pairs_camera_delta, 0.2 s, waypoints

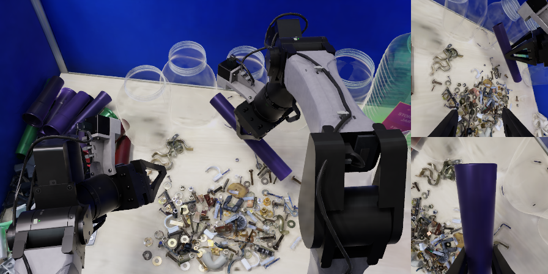R 79 -16 836, -32 40 86, 70 -51 50, 27. L -96 62 726, 53 -21 82, 80 -19 -57, 53. Camera 811, 0 -53 -85

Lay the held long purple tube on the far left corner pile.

R: position x=-35 y=+0 z=-40 rotation rx=-9.1 ry=-2.7 rz=+13.9 grip=-27 | L: position x=+30 y=+1 z=-13 rotation rx=-1.9 ry=+2.9 rz=-7.1 grip=-1
